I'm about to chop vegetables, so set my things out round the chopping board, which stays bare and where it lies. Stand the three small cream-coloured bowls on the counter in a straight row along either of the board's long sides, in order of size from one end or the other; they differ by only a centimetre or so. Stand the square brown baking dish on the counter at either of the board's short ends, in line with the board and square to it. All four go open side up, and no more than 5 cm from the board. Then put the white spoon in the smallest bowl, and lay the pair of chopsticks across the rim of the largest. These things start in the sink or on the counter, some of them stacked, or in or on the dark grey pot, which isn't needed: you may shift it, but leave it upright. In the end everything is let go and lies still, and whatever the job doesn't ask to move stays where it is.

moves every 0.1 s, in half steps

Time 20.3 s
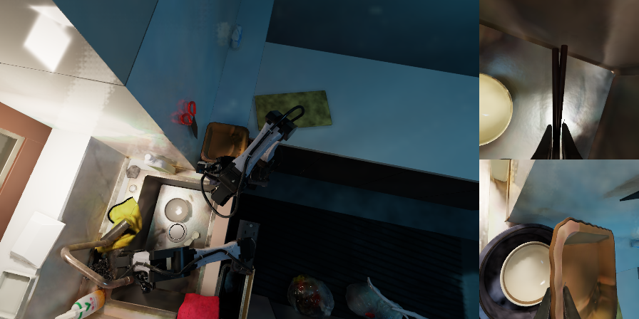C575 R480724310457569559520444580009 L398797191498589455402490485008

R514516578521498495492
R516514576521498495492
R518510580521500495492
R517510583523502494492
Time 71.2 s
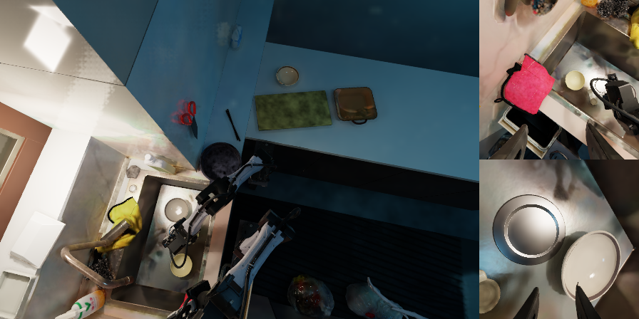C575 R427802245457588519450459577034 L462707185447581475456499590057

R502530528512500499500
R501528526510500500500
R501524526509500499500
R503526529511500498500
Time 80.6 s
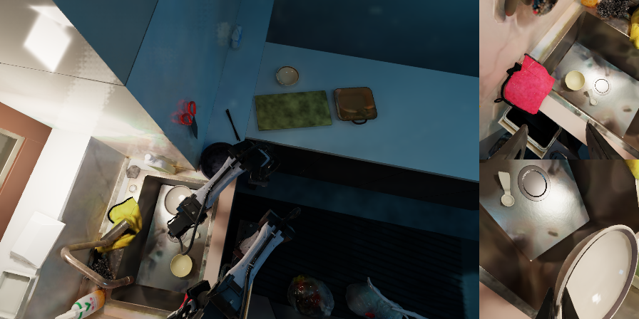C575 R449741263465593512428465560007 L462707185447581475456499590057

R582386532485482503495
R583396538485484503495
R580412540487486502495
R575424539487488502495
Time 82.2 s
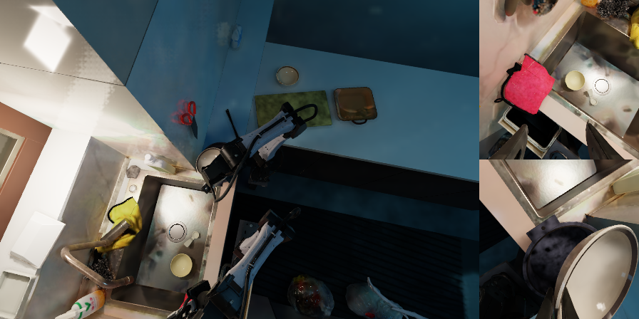C575 R483723301474596509429475565007 L462707185447581475456499590057

R526492557495512503495
R524492554496512505495
R522492558496516505495
R525494565496522505495
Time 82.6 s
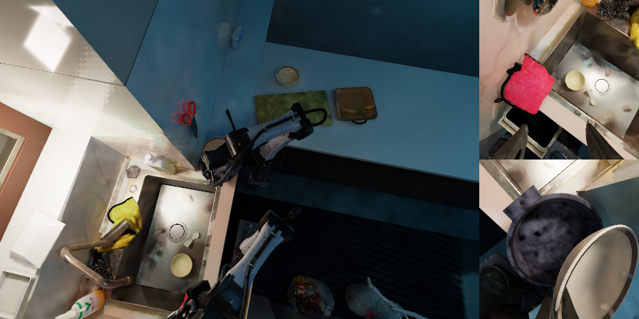C575 R487724312476596512437475573007 L462707185447581475456499590057

R524492564497522507495
R523492559497520507495
R524494556499520506495
R523492552499520506495
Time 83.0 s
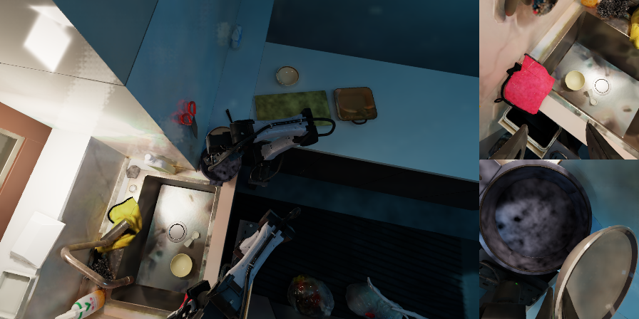C575 R490724323478596517449474582007 L462707185447581475456499590057

R522492550500520507495
R523490548500520507495
R523490548500518507495
R521490546501518509495
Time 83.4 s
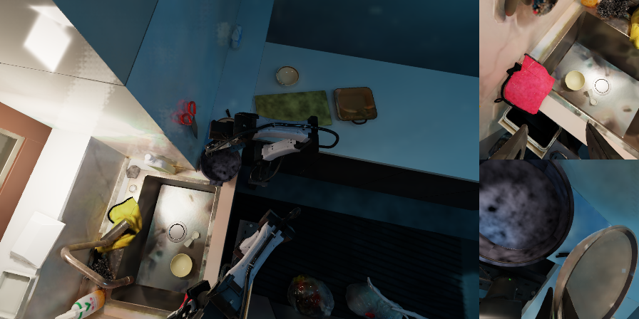C575 R493724333481596522463472589007 L462707185447581475456499590057

R523490545503518508495
R521488541503518508495
R518488544504520509495
R516488545504520509495
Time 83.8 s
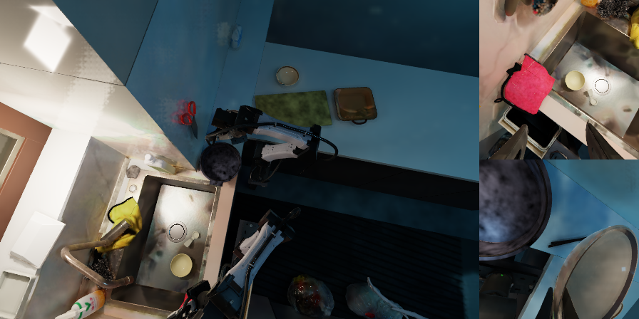C575 R497724340485596525474472592007 L462707185447581475456499590057

R514486546504520509495
R514486546504520509495
R511486548505520511495
R509486552507518510495
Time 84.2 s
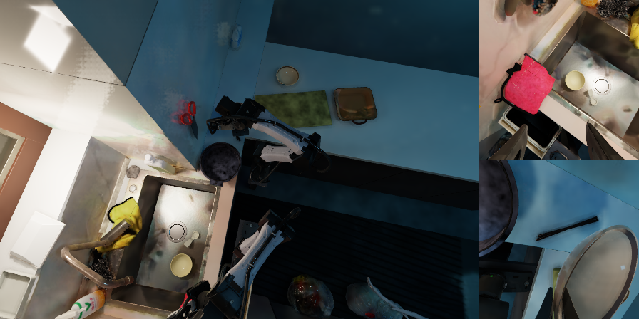C575 R501724350490595530491470595007 L462707185447581475456499590057

R510484554506518508495
R512484557506518508495
R510482561508520509495
R509478567510520510495
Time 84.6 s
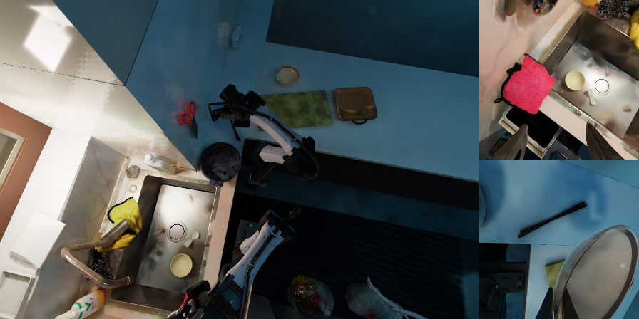C575 R505725359496595531505469595007 L462707185447581475456499590057

R512476571511520509495
R517472578512520511495
R517466583515518512495
R520464583517516510495
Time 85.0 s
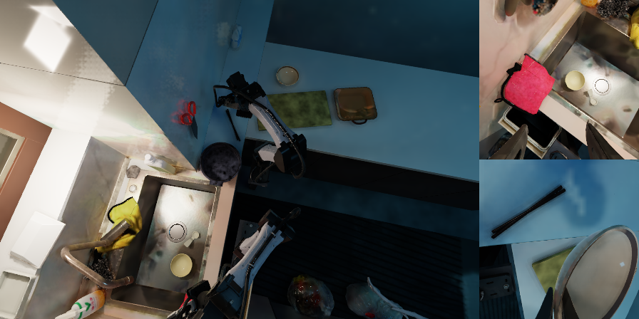C575 R510727371502595532520468593007 L462707185447581475456499590057

R523466584517516510495
R513464561514510510495
R515464562516508509495
R523464569518510509495
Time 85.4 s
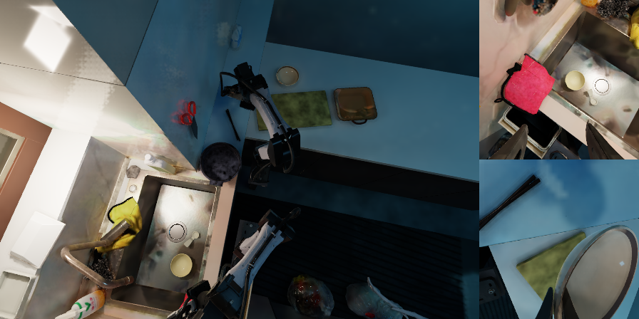C575 R515728381505594533529467590007 L462707185447581475456499590057

R523464569518510509495
R529466567517510508495
R534464571517510508495
R534464571519510507495
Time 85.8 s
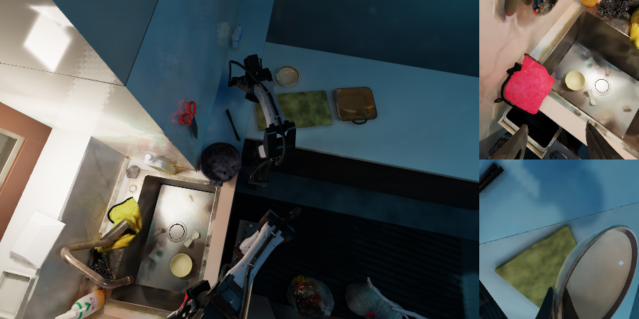C575 R523729390508594534537466586007 L462707185447581475456499590057

R537464569519508507495
R541466571519508507495
R545464573519508507495
R548466571521506505495
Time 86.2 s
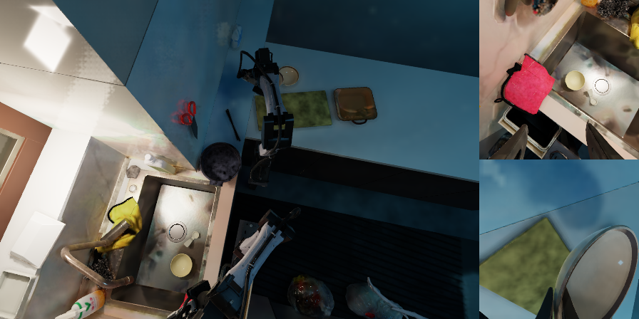C575 R532731399512593534544464582007 L462707185447581475456499590057

R552466569521506505495
R554466569519506504495
R535462556519502504495
R537462555519502504495
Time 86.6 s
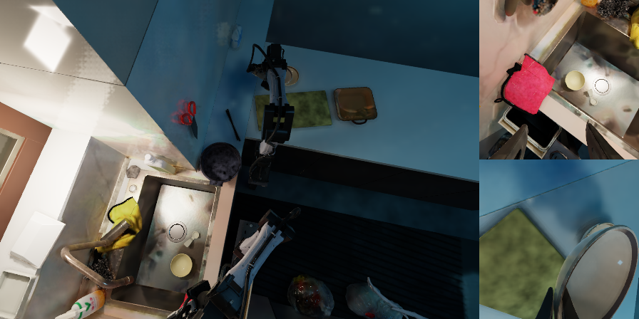C575 R542734406514593535549463579007 L462707185447581475456499590057

R545462559521502503495
R560464568523506501495
R544464555521502503495
R546464551519502504495
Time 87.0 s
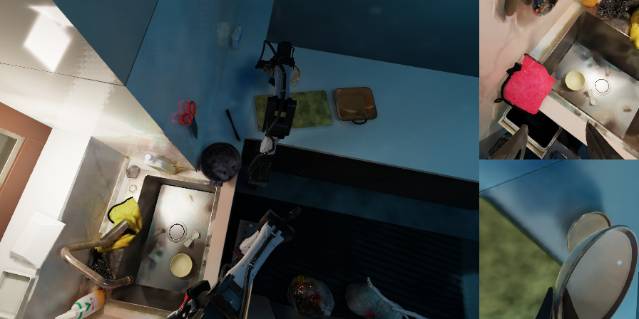C575 R552736411516592535553462576007 L462707185447581475456499590057

R553464556521500503495
R567466563523502501495
R550464553522500500495
R548466550520500501495
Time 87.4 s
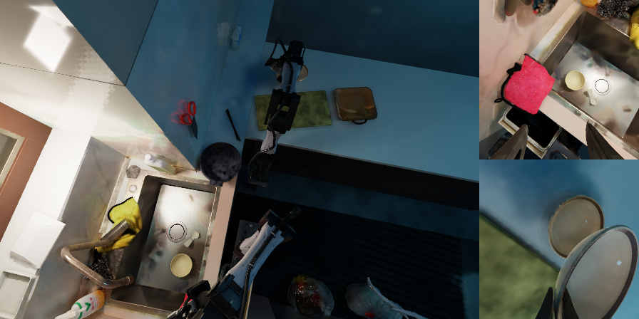C575 R562739416518592536556461573007 L462707185447581475456499590057

R555466552522500500495
R571468558523500499495
R557466548521500498495
R553468546521498498495
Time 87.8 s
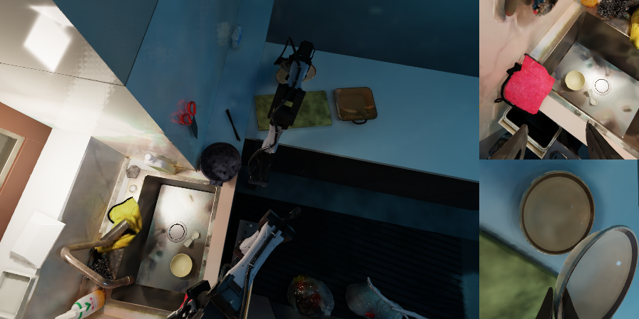C575 R573743419519591537559459570007 L462707185447581475456499590057

R558470550523496499495
R570474554523496499495
R556472544521496498495
R551480543521496498495
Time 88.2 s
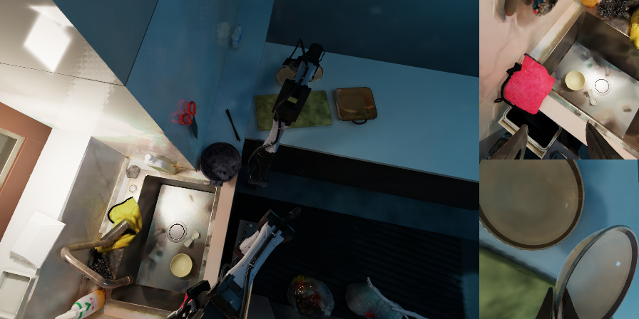C575 R584748422520590538561458568007 L462707185447581475456499590057

R551484547521494498495
R554490551521494498495
R542504541519494499495
R526508538519492499495
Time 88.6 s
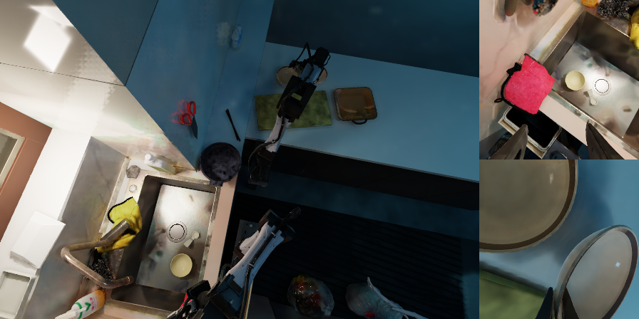C575 R592755425521589540561456566007 L462707185447581475456499590057

R508494533519492499495
R496502522513492501495
R493510514511494502495
R493510514511494502495
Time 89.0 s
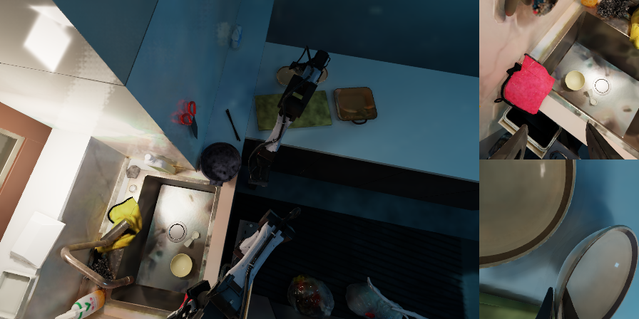C575 R593760427521588543559453566007 L462707185447581475456499590057

R492508513509496503495
R494500516509496503495
R495494518511496502495
R496490515511496502495
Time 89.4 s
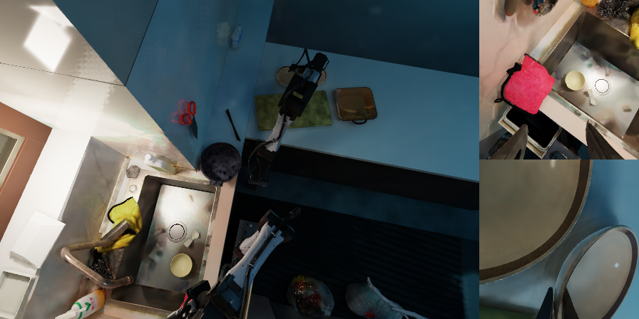C575 R593763427521588543559453566007 L462707185447581475456499590057

R493496512509496503495
R491500511508496504495
R492506510508496504495
R491508508506496506495
